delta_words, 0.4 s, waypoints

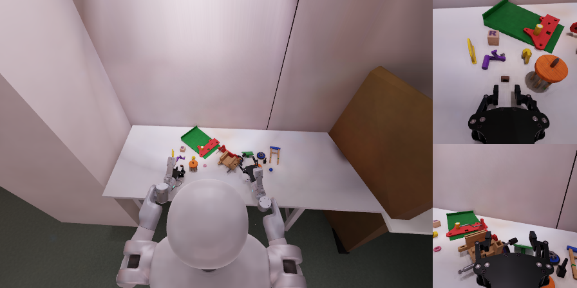R 162 979 674, -25 -13 96, 97 -6 24, 69. L -234 1073 679, 16 50 85, 98 0 -19, 29. Camera 1109, -1 78 63, 100 1 0

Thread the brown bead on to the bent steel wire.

L right 5 down 20 away 36 cw 2 open 1
